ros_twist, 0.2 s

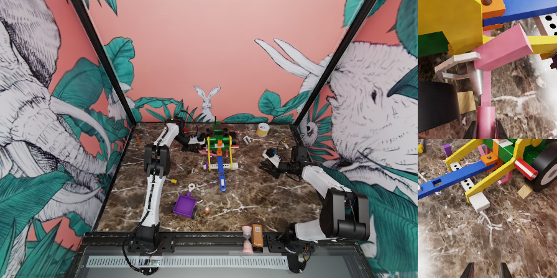R 326 -215 126, 41 73 -55, 87 -49 0, 22. L 466 121 57, -12 -67 -73, -98 19 0, 16. Camera -118 71 880, 63 -2 -77, 0 -100 2

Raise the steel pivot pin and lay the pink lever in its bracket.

right_twist: {linear: {x: 0.000, y: 0.000, z: 0.000}, angular: {x: 0.00, y: 0.00, z: 0.00}}
right_gripper: {position: 0.023}
left_twist: {linear: {x: 0.000, y: 0.000, z: 0.000}, angular: {x: 0.00, y: 0.00, z: 0.00}}
left_gripper: {position: 0.000}
